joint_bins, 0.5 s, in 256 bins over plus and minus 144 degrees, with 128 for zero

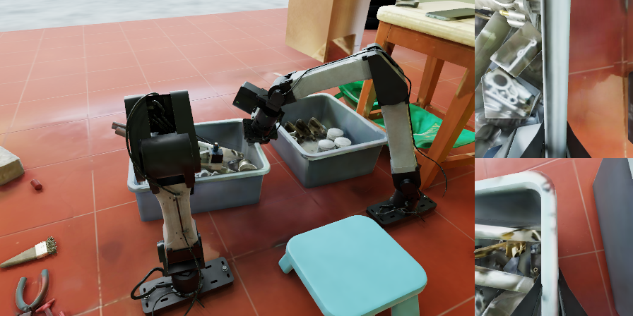R joints 50 113 88 -42 22 59, 345 -3 107, 51 3 -86, -20 -97 -16, 16. L joints -7 79 55 -65 14 93, 214 241 101, -2 -25 -97, -98 19 -3, 16. Camera -412 360 647, 75 -31 -58, -38 -92 0

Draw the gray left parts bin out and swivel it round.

131 128 128 123 131 138 3 130 131 131 125 128 135 0
